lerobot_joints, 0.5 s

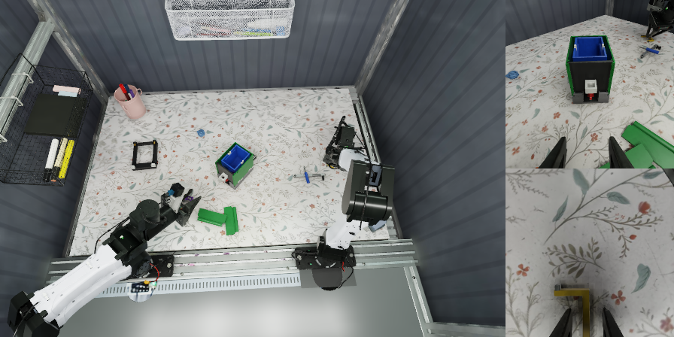R joints -12 97 50 -15 9 16, 360 -413 21, 41 -25 -88, -51 -86 0, 27. L joints -43 28 10 -3 0 0, 192 123 135, 68 -64 -35, -69 -72 -1, 37. Camera -146 -48 965, 46 -3 -89, -5 -100 0
{"right_j1.pos": -12.2, "right_j2.pos": 97.5, "right_j3.pos": 49.9, "right_j4.pos": -14.8, "right_j5.pos": 9.0, "right_j6.pos": 15.8, "right_grip.pos": 29, "left_j1.pos": -42.8, "left_j2.pos": 28.1, "left_j3.pos": 9.9, "left_j4.pos": -2.7, "left_j5.pos": -0.2, "left_j6.pos": 0.4, "left_grip.pos": 39}

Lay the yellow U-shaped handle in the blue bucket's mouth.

{"right_j1.pos": -12.0, "right_j2.pos": 98.0, "right_j3.pos": 49.5, "right_j4.pos": -14.2, "right_j5.pos": 9.0, "right_j6.pos": 15.3, "right_grip.pos": 28, "left_j1.pos": -42.8, "left_j2.pos": 28.1, "left_j3.pos": 9.9, "left_j4.pos": -2.7, "left_j5.pos": -0.2, "left_j6.pos": 0.4, "left_grip.pos": 40}
